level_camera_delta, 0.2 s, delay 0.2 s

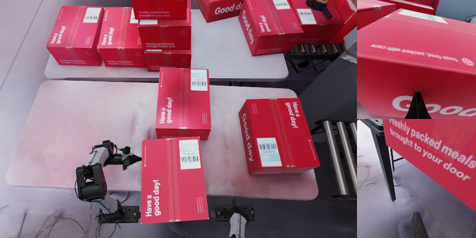R 39 1234 -102, -61 42 67, 68 -15 72, 0. L -197 1116 282, 96 26 7, 12 -17 -98, 0. Camera 1248, 1 91 42, 100 -1 0

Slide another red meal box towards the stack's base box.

R495492504505498505500 L519499486493507497500
